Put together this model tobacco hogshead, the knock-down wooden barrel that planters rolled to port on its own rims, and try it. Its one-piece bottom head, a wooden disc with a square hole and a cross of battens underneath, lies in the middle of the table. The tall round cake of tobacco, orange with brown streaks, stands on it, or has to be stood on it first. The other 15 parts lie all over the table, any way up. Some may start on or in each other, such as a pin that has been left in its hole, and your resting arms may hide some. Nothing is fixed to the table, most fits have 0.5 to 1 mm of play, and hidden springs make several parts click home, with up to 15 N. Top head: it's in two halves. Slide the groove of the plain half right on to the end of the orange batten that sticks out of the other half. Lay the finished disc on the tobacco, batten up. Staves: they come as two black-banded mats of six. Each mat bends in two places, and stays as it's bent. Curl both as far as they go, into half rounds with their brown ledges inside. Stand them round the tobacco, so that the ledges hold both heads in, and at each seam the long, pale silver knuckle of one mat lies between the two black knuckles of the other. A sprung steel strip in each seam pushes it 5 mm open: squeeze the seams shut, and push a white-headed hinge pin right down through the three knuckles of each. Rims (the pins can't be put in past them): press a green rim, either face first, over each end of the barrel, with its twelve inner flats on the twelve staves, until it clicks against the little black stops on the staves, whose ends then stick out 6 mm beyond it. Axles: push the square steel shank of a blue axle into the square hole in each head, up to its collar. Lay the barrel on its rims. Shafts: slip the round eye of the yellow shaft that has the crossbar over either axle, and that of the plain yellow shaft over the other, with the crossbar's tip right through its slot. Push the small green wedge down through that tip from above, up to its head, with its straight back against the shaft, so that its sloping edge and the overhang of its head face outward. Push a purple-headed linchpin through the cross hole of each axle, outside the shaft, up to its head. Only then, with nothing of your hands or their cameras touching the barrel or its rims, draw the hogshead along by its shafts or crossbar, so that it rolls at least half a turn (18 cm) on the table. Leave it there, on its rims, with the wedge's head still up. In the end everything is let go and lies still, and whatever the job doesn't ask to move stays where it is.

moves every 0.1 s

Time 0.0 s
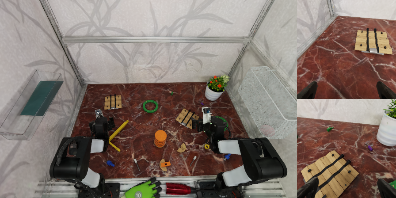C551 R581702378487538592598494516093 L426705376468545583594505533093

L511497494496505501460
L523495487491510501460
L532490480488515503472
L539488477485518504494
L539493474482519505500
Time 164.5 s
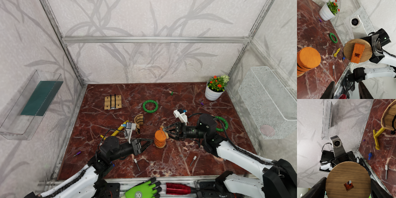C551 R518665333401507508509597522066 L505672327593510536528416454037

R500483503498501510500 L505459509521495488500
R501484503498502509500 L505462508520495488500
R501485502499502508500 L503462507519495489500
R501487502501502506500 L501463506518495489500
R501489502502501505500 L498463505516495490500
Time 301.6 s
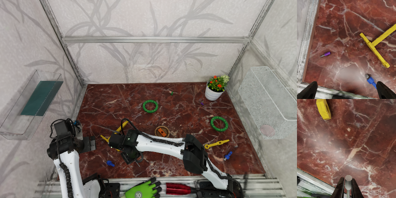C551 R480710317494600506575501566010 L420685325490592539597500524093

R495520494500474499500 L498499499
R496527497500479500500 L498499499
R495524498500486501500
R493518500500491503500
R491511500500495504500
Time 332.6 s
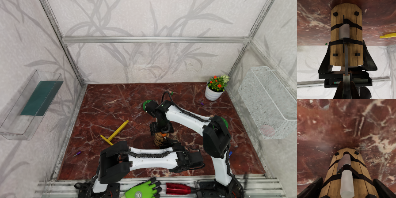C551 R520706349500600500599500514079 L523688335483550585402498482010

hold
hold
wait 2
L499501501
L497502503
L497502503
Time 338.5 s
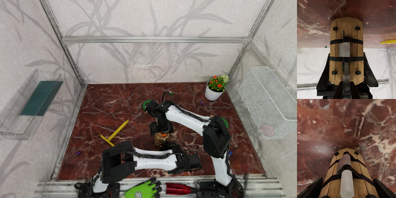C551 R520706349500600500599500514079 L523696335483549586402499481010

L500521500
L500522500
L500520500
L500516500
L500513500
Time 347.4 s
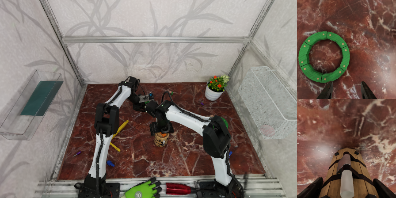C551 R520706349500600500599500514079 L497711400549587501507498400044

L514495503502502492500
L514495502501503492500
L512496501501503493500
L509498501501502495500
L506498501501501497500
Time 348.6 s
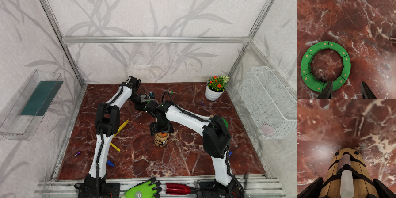C551 R520706349500600500599500514079 L501713400555584501506497400044

L517515500501487501500
L514501505504489500500
L511492513507490501500
L507494512506491501500
L504495511505492502500
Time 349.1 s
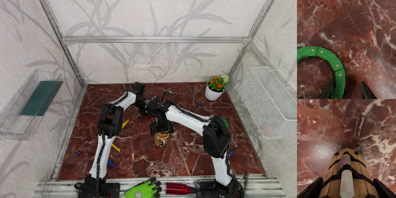C551 R520706349500600500599500514079 L507720398555583504516495401044

L502494511505492502500
L501493510505493502500
L501494509505495502500
L502495509505496502500
L501496507504497502500
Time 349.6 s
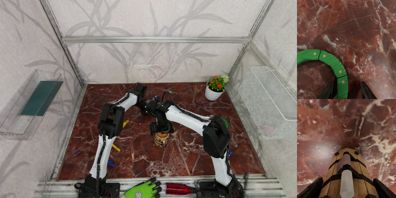C551 R520706349500600500599500514079 L509721399555583508520496402044

L500496506504497502500
L498496506504498503500
L496496506504498503500
L496496506503498503500
L496496506503498503495
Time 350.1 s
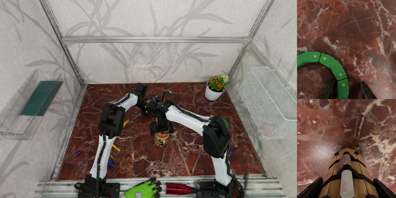C551 R520706349500600500599500514079 L510721400555583509520497402043

L496496505503498503495
L496496504502498502490
L497496503502498502490
L497496501501499501490
L498496499500499501490
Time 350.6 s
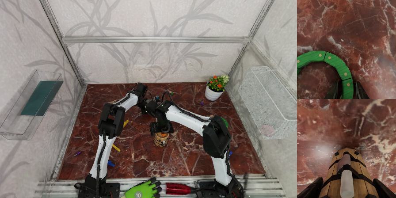C551 R520706349500600500599500514079 L509721401553584512522500402026

L499496498499500500490
L500496497499500499490
L500496498499501499490
L501496498500501499491
L501496499500501499491
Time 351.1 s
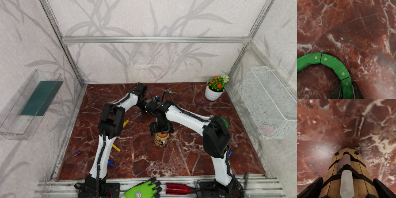C551 R520706349500600500599500514079 L509721401552585512523499403017

L501497499500501499495
L501497500500501498495
L502497501501501498495
L503497501501501498505
L503497500
L502497501
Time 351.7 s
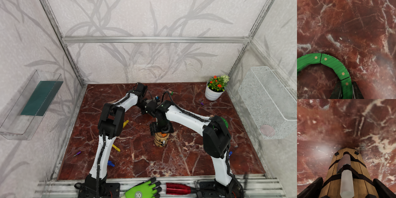C551 R520706349500600500599500514079 L509721400552584511522499403017

L502497501
L502498501
L501498502
L501499502
L501499503
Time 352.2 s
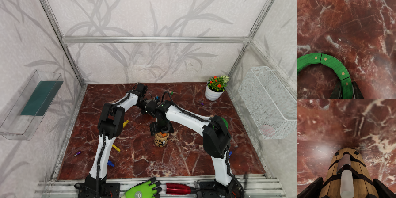C551 R520706349500600500599500514079 L509721400553584511522498402017

L501499502
hold
hold
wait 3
R504487502500503500500
R508474505500505500500
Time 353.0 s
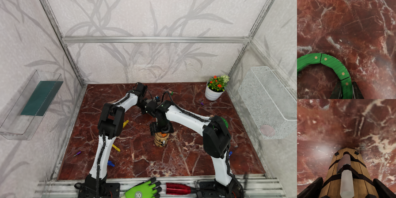C551 R520706349500600500599500514079 L509720401554584511522499402017

R519470513501509500500
R529469521502512501500
R535472524502514502500
R537475525503514502500 L500492498
R536476525504514503500 L500483496500501501500
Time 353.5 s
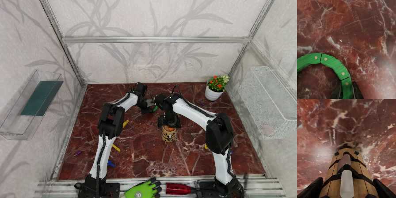C551 R533704357502600497600498499079 L509720401554584512522500402017

R534477524505513503500 L500476494
R535478524505513503500 L499474483499504501500
R536479524505513503500 L501474474499506501500
R536480524505512502500 L502476466499508501500
R531480522505511502500 L503488455497509501500
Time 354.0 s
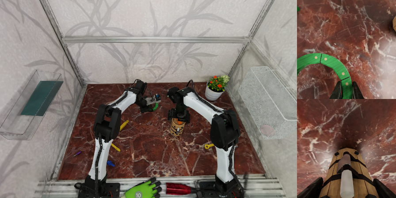C551 R548704367502600496598498480079 L509708394554583511517502401017

R526481520505509502500 L504499450497510501500
R520481518506507502500 L503506452496509501500
R511481514506504502500 L505506455498509500500
R504481510505502502500 L506502458500509499500
R499481508505500502500 L506501460500509499500
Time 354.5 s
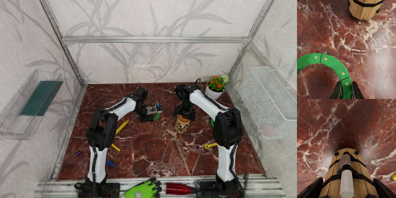C551 R555703371501600497596498472079 L510708374554584502506499400017

R498481507505500502500 L506500460500509499500
R499483505505500501500 L506502460500509499500
R499484505504500501500 L505504459499508500500
R499485504504500501500 L505504458499509500500
R500487504504500501500 L505503458499509499500
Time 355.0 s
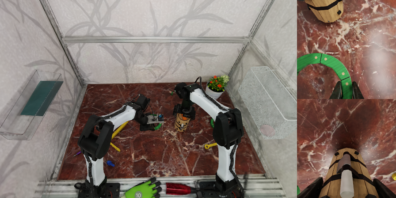C551 R554701372500600499596499472079 L511706358554584497494500400017

R501491501 L504504459499508499500
R501493500 L504504458499508500500
R501493500 L505505457499508500500
R501496500 L505505459498508500500
L503512459498508500500
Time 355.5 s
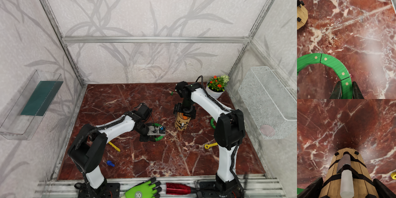C551 R554699372500600501596501472079 L513706340554584492483501401017

L503518463498508501500
R500502500 L502522465498507501500
R500502500 L503517477498505501500
R500502500 L502518488499503500500
R500502500 L503519495
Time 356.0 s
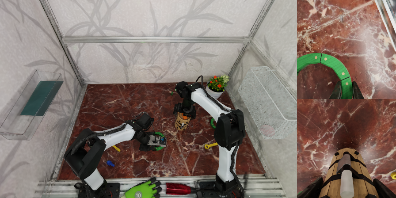C551 R554699372500600501596501472079 L513711330554584487475501403017

R500502500 L502522495498502501500
R500502500 L502522494498502501500
R500502500 L502519496497502502500
R500502500 L500522495496501502500
R500502500 L499523495496501503500
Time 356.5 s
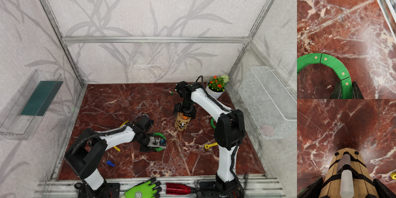C551 R554699372500600501596501472079 L514713330555583489474504403017

R500502500 L499525495495501503500
R500502499 L499526495495501503500
R500502499 L499526495495501503500
R500502499 L498523494495501503500
R500502499 L498519495496500503500
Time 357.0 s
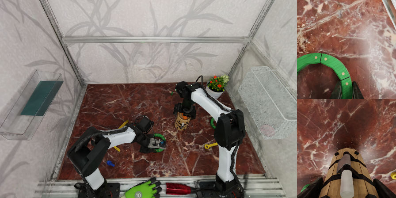C551 R554699372500600501596501472079 L514716329555583488474504403017

R500502499 L499517495496500503500
L498516494495500503500
L498516494495500504500
L498516494495500504514
L498514495495500503512
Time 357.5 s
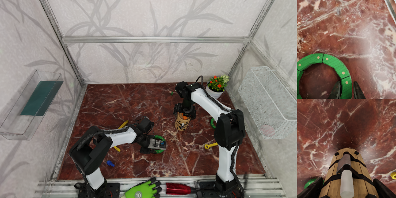C551 R554699372500600501596500472079 L514719329554583487474502404025

L498508496497500502508
L499504498
L499501499
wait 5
L491491502499498501500
L483481505499495501500
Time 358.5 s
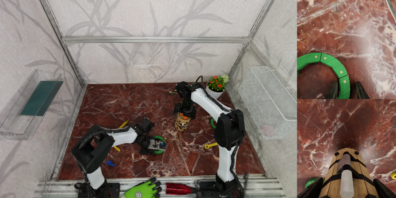C551 R554699372500600501596500472079 L513720328552584485474499403029

L477473506499488501500
L473464509500482501500
R489499492499497500500 L470464507500478502500
R478498485499494500500 L467470507499475504500
R468496478499492500500 L465478507499475505500
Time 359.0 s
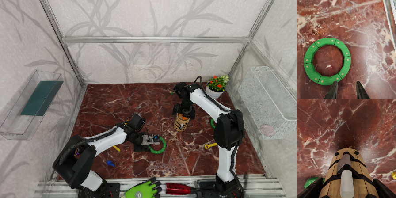C551 R551699370500600500597500476079 L504708331555583495495497400029

R461494473500491500500 L466483507499476506500
R465491475500493500500 L470486508499479506500
R468489475500494500500 L470487508499480506500
R469486475501495501500 L469487508500479506500
R470485477501495501500 L470487507501480505500
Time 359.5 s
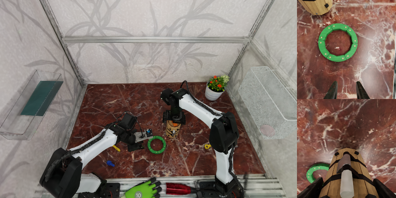C551 R537700360502600499599498489079 L494703333552585506519494402029

R467483476501495501500 L469486507501480505500
R466482476501494501500 L468486508500480505500
R467481479502495502500 L469488508500481505500
R466486478501495501500 L469486507501480505500
R466490477500495501500 L469484508501480505500
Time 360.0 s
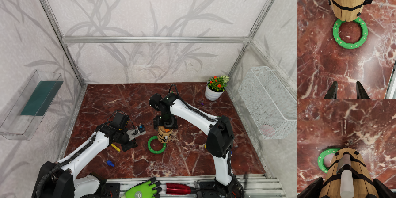C551 R523696350501600500600499500079 L484699334548587514541493409029

R468493479499495500500 L470483508502481505500
R472503483499496500500 L467481510502478506500
R478511486499497500500 L464477511502476506500
R486510492 L460472514503473506500
R491506496 L458470514503472506500
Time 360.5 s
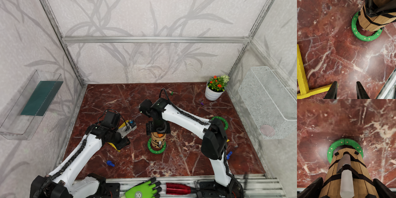C551 R515697344502600500600498507079 L473694336539589523564492423029

R495504499 L458471512503472506500
R497503499 L458472510502473506500
R497503498 L468478508502480505500
R498503498 L470479508503482505500
R498503498 L472480507503483506500
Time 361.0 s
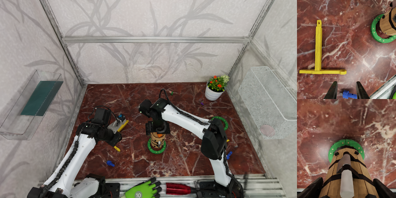C551 R514698345501600500600499506079 L461689338529591529582493443029

R498502498 L471478508503483506500
R498501498 L477479507504486505500
R498500499 L479481506504487505500
L480484505504489505500
L480483506505489505500
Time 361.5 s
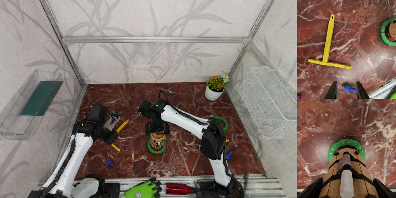C551 R514698344502600499600498505079 L456686339523592531589494454029

L481482507505490505500
L482482507505491505500
L482481507505491505500
L482483506505491505500
L485485506505493504500
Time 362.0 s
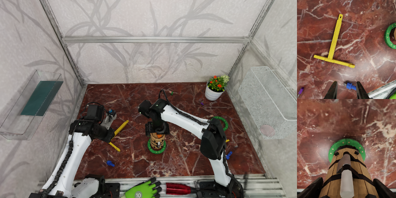C551 R514698344502600499600498505079 L452683339519592533592495461029

L488487505505494504500
L490487505505496504500
L491487505505496504500
L491487505505497504500
L491487506505497504500
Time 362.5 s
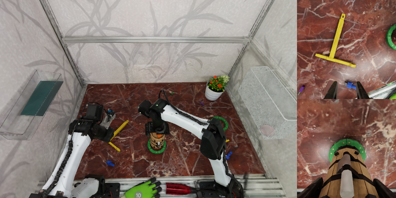C551 R514698344501600499600499505079 L451683340517592534593496464029

L492489505505497504500
L494493503504498503500
L496497501
L499498501
hold
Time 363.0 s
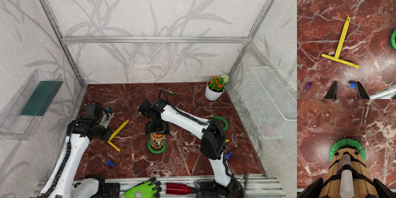C551 R514698344501600499600499505079 L449680340514592538594500466029

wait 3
R500504499
R500507499
R500510498
R501512498
R502514497
R501514497
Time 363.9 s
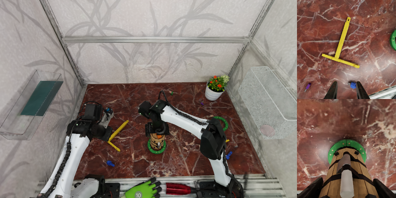C551 R514700344502600499600498505079 L449680340513592538594500466029

R500511497
R500507498
R500504498
R500504497
R501504497
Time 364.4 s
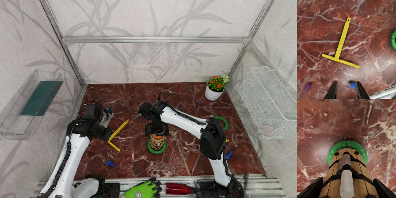C551 R514702344501600499600499506079 L449680341514592538594500466029

R501504497
R501502497
hold
R500497500
R500497500
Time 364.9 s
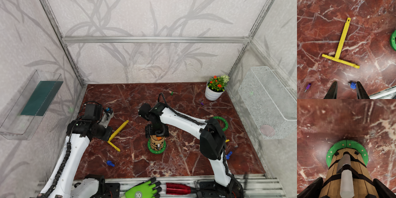C551 R514704343502600499600498506079 L449680341514592538594500466029

R500496500
R500496500
R501496500
R500496500
R500496500
R501497500
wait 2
